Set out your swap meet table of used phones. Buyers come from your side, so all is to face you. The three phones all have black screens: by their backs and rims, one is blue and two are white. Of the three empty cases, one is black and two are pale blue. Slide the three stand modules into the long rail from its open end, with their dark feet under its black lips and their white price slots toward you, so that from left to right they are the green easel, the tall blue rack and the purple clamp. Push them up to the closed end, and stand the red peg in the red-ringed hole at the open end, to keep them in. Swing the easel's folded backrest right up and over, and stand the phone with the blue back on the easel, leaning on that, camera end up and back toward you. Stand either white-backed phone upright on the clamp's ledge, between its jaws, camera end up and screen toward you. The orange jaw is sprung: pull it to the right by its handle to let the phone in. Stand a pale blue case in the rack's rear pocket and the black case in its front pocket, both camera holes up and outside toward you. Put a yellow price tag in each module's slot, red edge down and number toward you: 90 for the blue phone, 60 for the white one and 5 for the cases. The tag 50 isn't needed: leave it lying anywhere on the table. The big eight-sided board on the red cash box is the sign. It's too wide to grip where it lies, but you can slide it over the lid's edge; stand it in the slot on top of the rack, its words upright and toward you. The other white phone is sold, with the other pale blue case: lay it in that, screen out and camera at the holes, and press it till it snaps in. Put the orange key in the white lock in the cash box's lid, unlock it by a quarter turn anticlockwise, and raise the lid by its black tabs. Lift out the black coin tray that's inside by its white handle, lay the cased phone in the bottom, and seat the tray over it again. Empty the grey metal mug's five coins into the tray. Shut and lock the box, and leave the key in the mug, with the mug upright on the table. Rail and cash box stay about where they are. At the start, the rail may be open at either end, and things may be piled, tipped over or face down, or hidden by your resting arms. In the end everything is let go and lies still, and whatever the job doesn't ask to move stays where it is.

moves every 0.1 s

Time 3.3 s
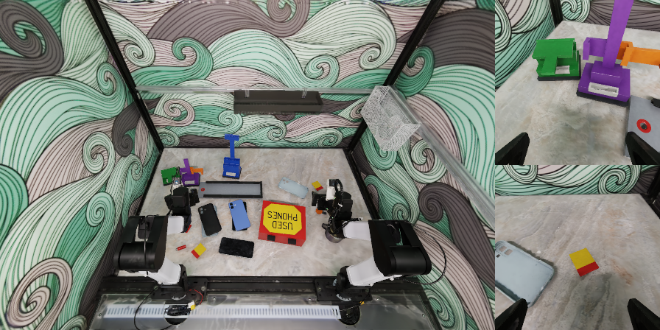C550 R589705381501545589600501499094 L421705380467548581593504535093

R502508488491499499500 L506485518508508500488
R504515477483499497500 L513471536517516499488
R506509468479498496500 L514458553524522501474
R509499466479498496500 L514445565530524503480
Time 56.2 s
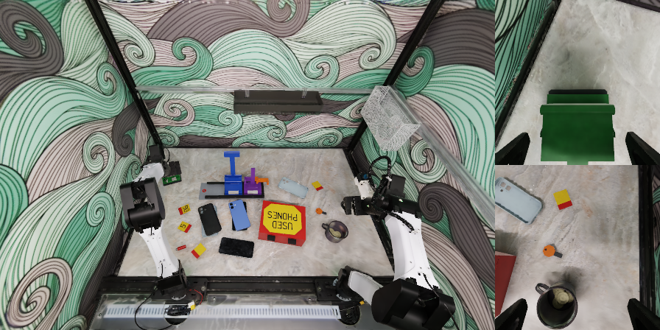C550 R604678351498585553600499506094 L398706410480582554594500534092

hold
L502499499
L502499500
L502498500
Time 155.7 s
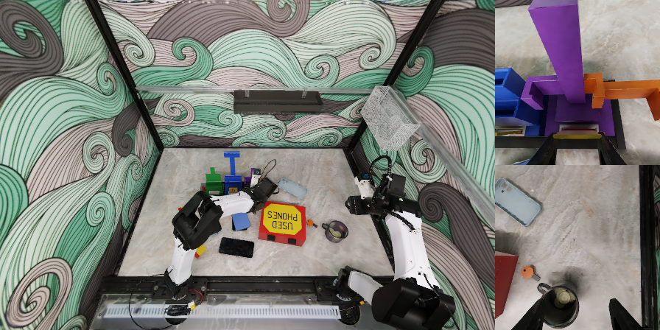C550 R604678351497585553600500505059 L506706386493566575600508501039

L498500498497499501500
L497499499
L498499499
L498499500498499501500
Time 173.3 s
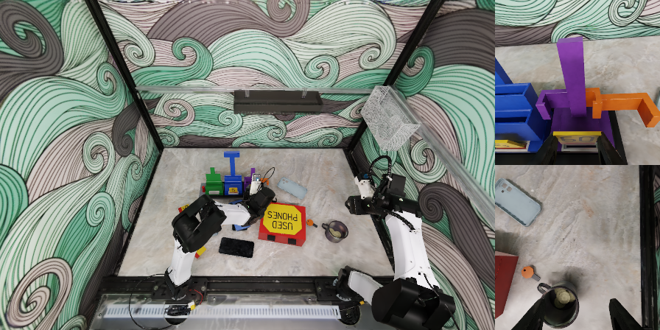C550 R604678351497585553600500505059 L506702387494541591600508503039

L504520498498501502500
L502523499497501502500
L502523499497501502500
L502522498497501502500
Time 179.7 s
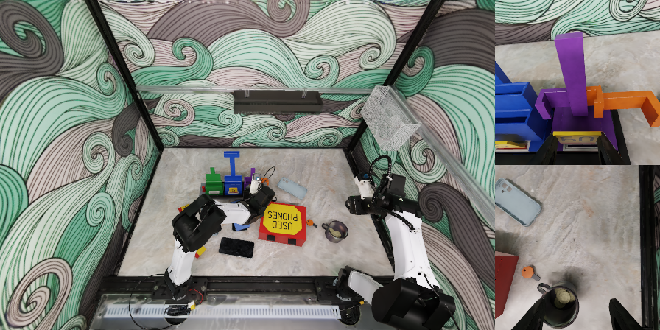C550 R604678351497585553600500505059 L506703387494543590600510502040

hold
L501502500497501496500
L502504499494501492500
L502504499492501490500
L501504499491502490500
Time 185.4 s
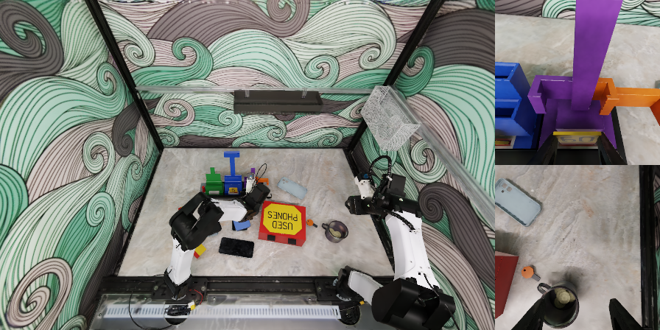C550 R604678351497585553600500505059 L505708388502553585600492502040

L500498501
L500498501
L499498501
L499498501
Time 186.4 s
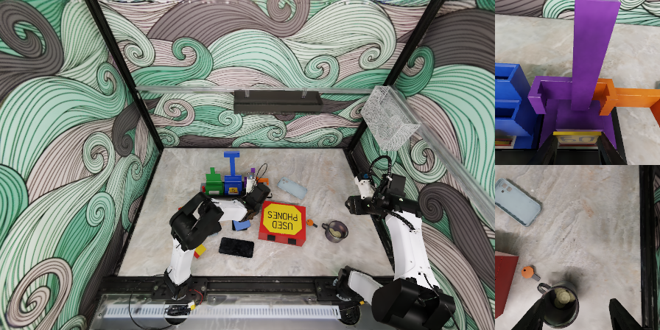C550 R604678351497585553600500505059 L505708388502553585600493503042

L501499500501500499509
hold
L502500500
hold
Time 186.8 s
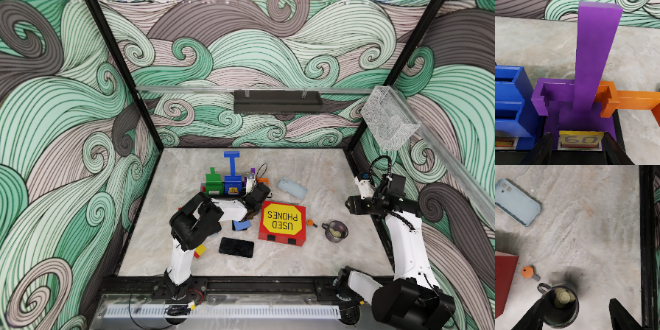C550 R604678351497585553600500505059 L505707388501552585600493503049

L502501499
L502501498
L501502498
L500502498
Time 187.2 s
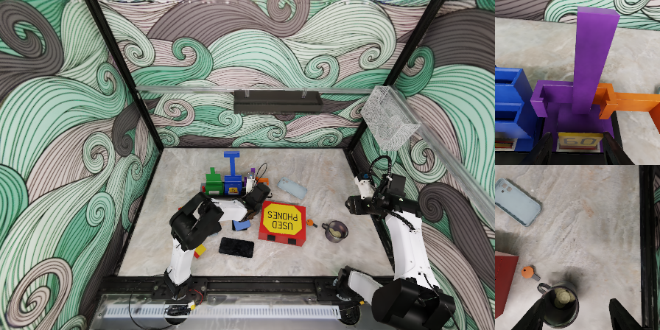C550 R604678351497585553600500505059 L505707388501551586600492503049

L500503498
L500503498
L500503498
L500502498
hold
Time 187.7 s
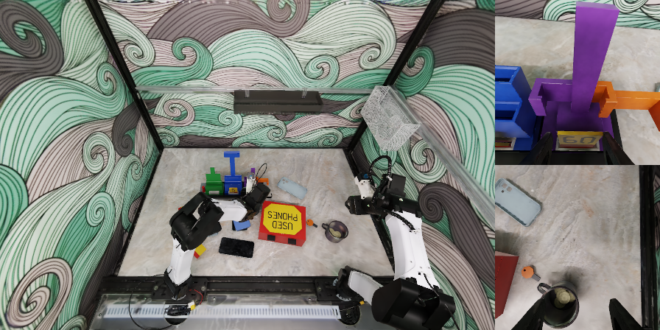C550 R604678351497585553600500505059 L505707388502552585600492503049

hold
hold
L495494487497500502500
L491487475494499504500
L477489463486498504500
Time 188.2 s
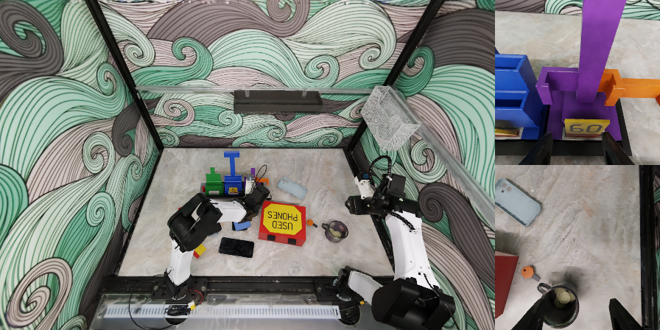C550 R604678351497585553600500505059 L503708384501556583600495503049

L467489457481497503500
L449500450472493502513
L436514442464491503513
L426520439459488501517
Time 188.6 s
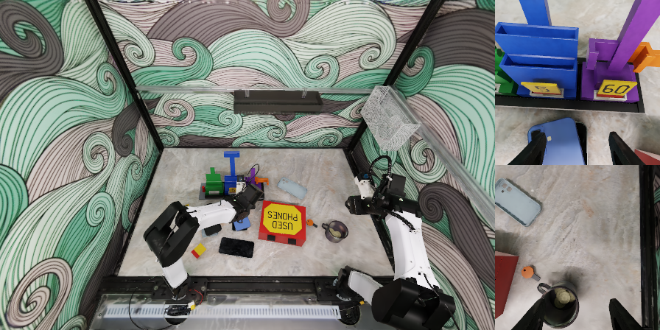C550 R604678351497585553600500505059 L491705372497573568600495509064

L425520436457487499511
L430515439459486496515
L436511442462485494510
L445509451468486494511
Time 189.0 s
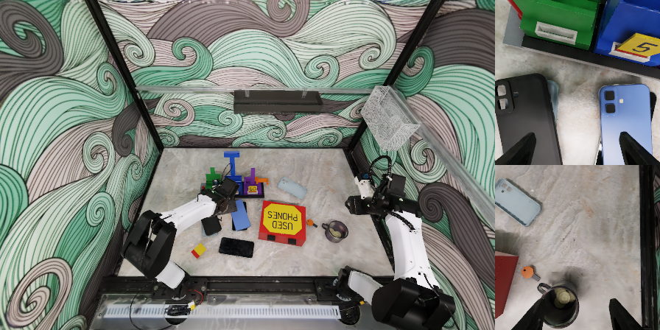C550 R604678351497585553600500505059 L468707359493592538596496527082

L453508458473487494506
L467505471482490496506
L475502481489493498500
L486499486493497499500
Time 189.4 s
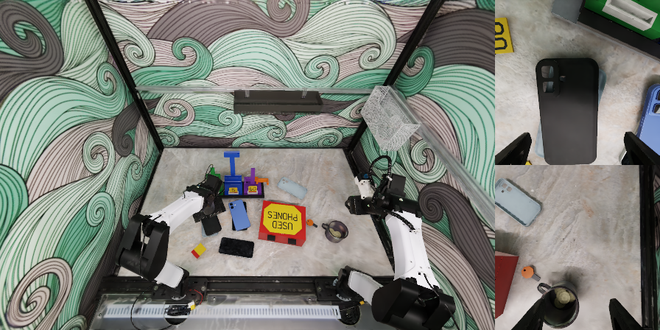C550 R604678351497585553600500505059 L457709354494597523591496540089

L493498488495499500500
L496498489496500501500
L496498490496500501500
L496498490497500501500
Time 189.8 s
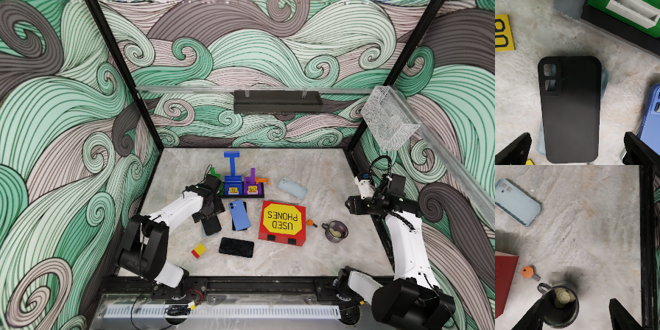C550 R604678351497585553600500505059 L457709354494597522591496541089

L496498490497500501500
L497498492
L498499494
L498500497
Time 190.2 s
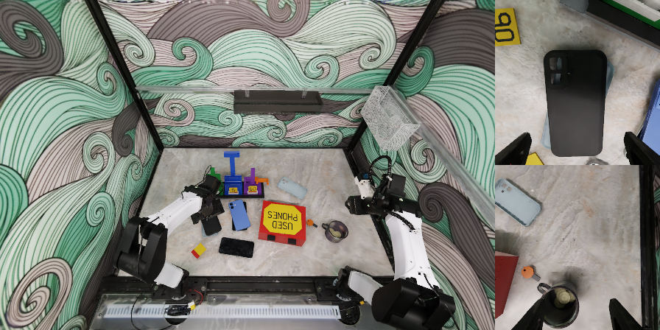C550 R604678351497585553600500505059 L456709352493598520591498541089

hold
hold
hold
hold
L500509502
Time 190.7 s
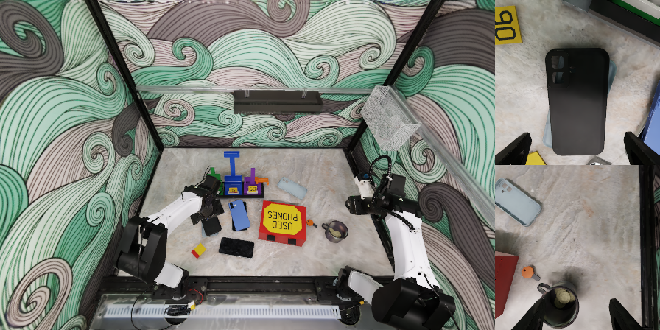C550 R604678351497585553600500505059 L456709351493598520591498541089

L500516503501500501500
L501520504
L501520506501500502500
L501517507
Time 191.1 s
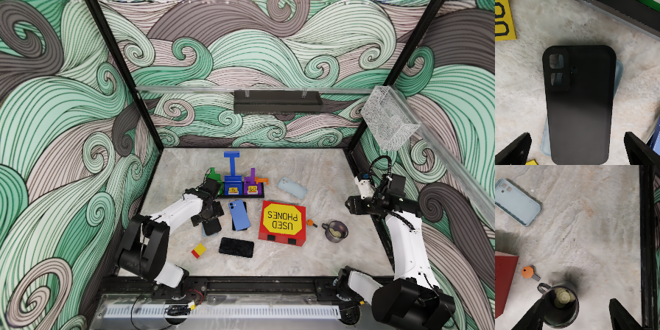C550 R604678351497585553600500505059 L456713351493598519591498541089

L500515507
L499514506
L499514506
L499515505
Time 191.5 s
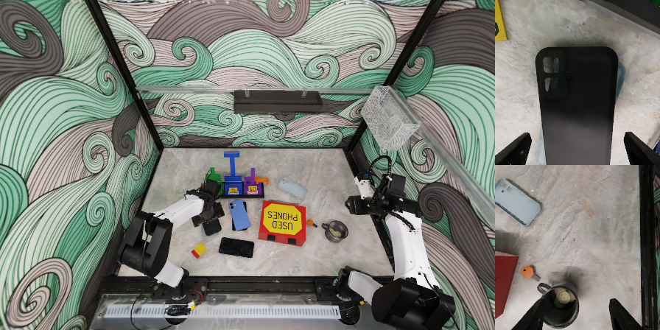C550 R604678351497585553600500505059 L456716352493598520591498541089

L498515505
L498513504
L498510504
L498507504
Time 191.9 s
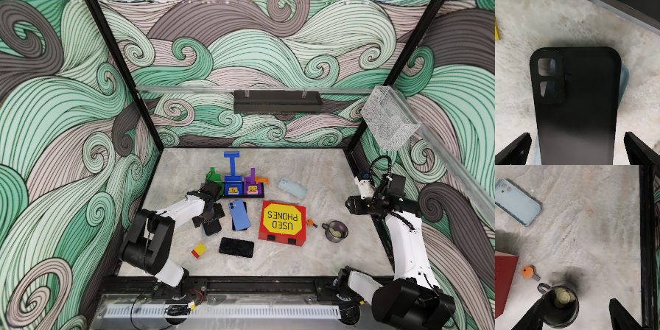C550 R604678351497585553600500505059 L456718352494598520591498541089

L498506503
L498507502
L497507502
L497506502
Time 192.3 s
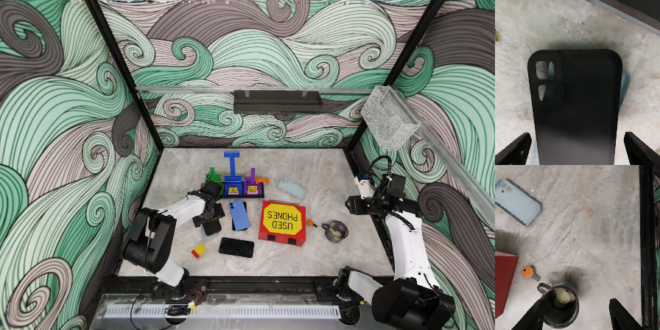C550 R604678351497585553600500505059 L456719353493598520591499541089

L498503501
hold
hold
hold
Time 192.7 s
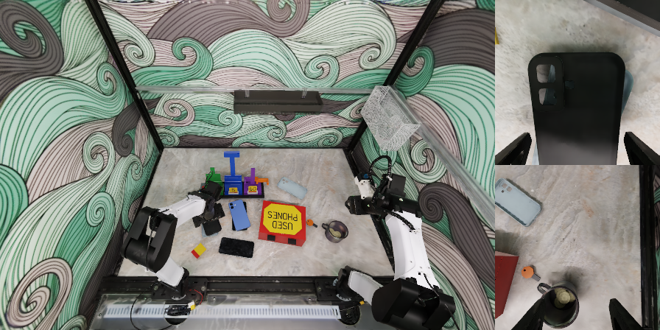C550 R604678351497585553600500505059 L455719353492598521591499541089

hold
L500500499500500500460
L500500500500500500460
L500500500500500500460
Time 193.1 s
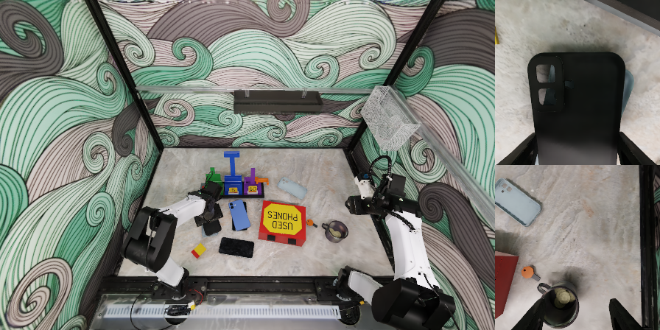C550 R604678351497585553600500505059 L455719353492598520591499541074

L500500500500500500460
L500500500500500500460
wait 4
L493487489496498502490
L486474479492495503490
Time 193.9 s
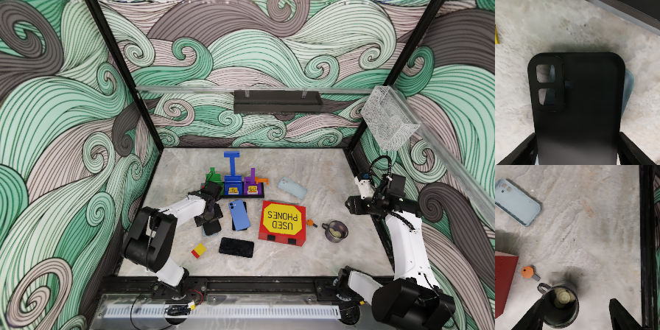C550 R604678351497585553600500505059 L455719352491598519591501541074

L470459475493487502490
L458448477496480501490
L444449486503472499490
L437456491507468498490
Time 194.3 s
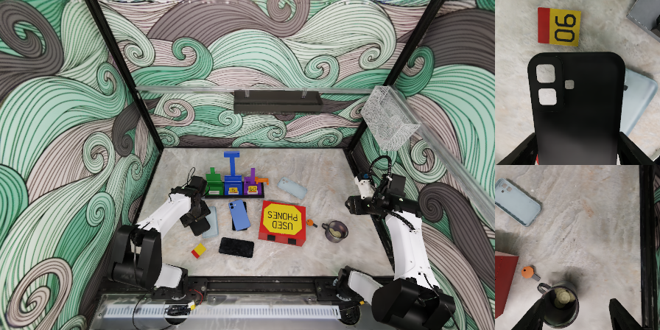C550 R604678351497585553600500505059 L440706347487598515580501560074

L435487495509469499490
L439512500510472499490
L453532496506478500490
L464537495504483500490
